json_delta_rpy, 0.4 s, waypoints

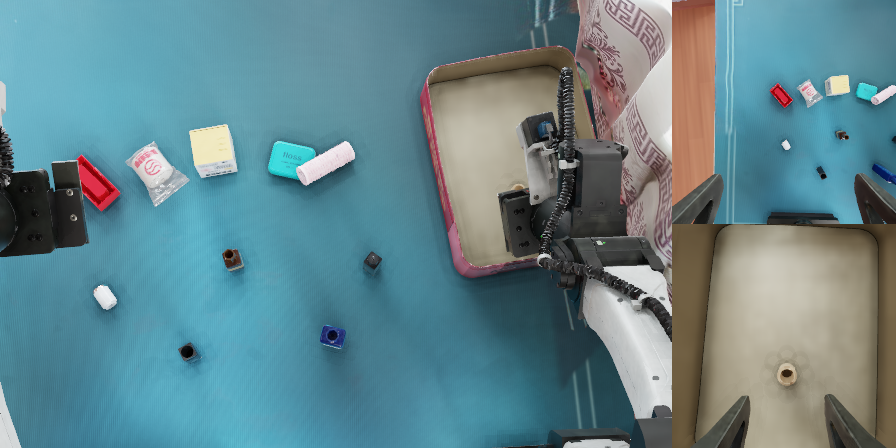R 312 -219 56, 50 9 -86, 18 -98 0, 54. L 277 280 315, 45 1 -89, 2 -100 0, 94. Camera 60 19 1058, 23 -1 -97, -6 -100 0

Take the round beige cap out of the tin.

{"right": {"position": {"x": 15.1, "y": 2.7, "z": -32.1}, "rotation": {"roll": -0.2, "pitch": 0.8, "yaw": 0.0}, "grip": 0.56}}
